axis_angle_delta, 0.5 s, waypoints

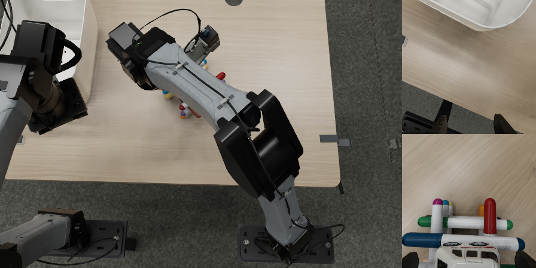R 351 -20 114, 42 -41 -81, -72 -70 -2, 91. L 228 229 171, 16 9 -98, 46 -89 -1, 45. Camera -26 -45 855, 31 1 -95, 3 -100 0

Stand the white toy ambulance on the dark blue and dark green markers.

right position: -0.4 -0.3 5.9; rotation: 0.72 -0.69 0.00 9.0; gripper: 9.2
left position: 0.0 0.0 0.1; rotation: -0.75 -0.65 0.10 0.5; gripper: 4.6
